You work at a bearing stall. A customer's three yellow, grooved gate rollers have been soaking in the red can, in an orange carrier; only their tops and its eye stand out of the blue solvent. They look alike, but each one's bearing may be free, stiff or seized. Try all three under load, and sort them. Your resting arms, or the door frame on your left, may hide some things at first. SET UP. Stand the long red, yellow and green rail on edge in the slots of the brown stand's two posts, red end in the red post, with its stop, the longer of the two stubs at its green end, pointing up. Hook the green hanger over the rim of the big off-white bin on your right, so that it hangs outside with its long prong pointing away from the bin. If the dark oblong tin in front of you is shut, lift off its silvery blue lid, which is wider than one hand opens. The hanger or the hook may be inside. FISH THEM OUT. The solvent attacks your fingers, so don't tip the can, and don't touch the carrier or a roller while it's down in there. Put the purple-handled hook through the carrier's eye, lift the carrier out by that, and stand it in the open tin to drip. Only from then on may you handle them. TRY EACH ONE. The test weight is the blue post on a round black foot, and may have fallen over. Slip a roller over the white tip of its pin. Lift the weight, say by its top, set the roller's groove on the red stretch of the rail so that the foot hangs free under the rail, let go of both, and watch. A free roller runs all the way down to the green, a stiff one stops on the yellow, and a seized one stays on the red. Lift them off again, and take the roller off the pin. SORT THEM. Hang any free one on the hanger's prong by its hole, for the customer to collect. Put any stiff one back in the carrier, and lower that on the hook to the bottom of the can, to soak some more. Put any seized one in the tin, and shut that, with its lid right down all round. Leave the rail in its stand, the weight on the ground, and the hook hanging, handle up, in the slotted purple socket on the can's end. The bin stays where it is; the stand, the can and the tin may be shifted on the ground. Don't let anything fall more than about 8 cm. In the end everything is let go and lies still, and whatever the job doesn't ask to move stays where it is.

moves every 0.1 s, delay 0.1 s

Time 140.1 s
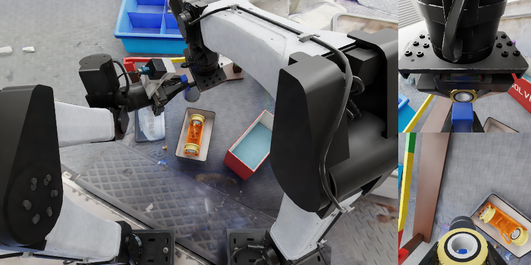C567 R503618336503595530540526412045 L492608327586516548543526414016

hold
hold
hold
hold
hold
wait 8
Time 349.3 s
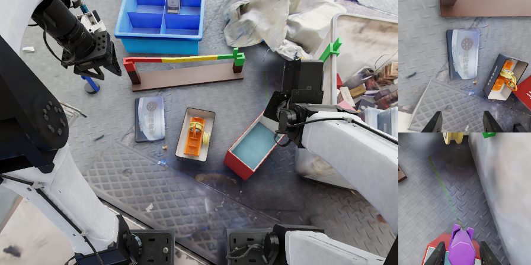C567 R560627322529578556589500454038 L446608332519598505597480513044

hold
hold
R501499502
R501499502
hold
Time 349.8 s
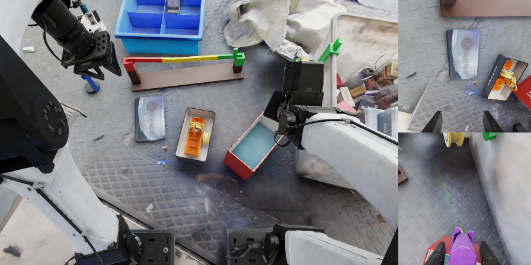C567 R560627322528577557589501454038 L446608332519598505597480513044

hold
R500500500500499499471
R500500500500500499471
R500500500500500500485
R500500499500500500488
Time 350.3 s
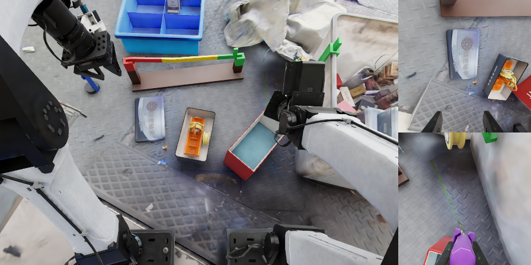C567 R560627322528576558589501455021 L446608332519598505597480513044

R500500499500500500488
R500500499500500500488
R500493498
R500486496
R500482495
R500479494
R500482498
R500486502
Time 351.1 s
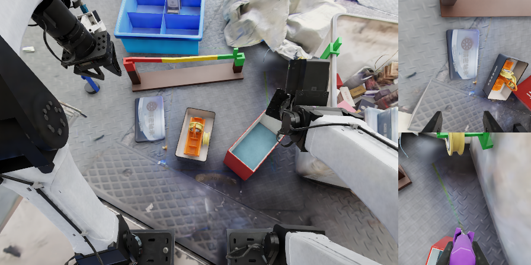C567 R560623321528576559589502455021 L446608332519598505597480513044

R500489504
R499491503
R499493503
R500493503
R500493503
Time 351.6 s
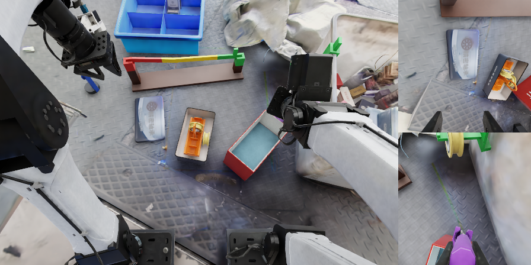C567 R560622322528576558589501455021 L446608332519598505597480513044

R500493503
R503498510
R507503516500500500490
R510505518
R511502518
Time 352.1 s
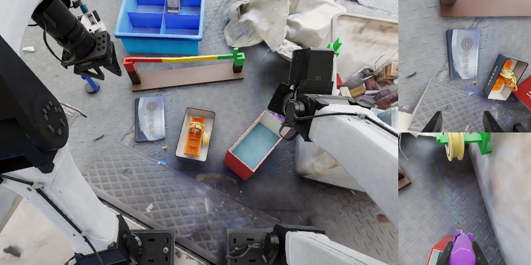C567 R561622323528578556589500455021 L446608332519598505597480513044

R511494517503499500490
R512492517504499500490
R511476511504499499490
R508460506505499499490
R505443500504499499490
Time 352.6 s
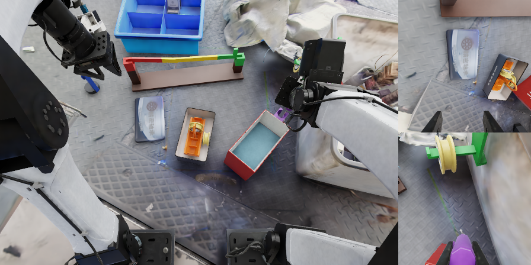C567 R565620327528578556589500454021 L446608332519598505597480513044

R502433493504499499490
R493435493502491499490
R485445492498484499490
R471473491494480500490
R460494489492478500490
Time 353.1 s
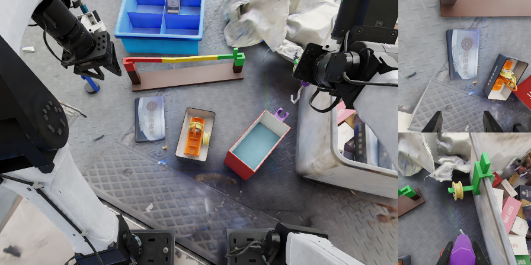C567 R564593329524573564593501464021 L446608332519598505597480513044

R458507488492479500490
R453505489495477500490
R454500489497477500490
R464498491499481500490
R463500489499480500490
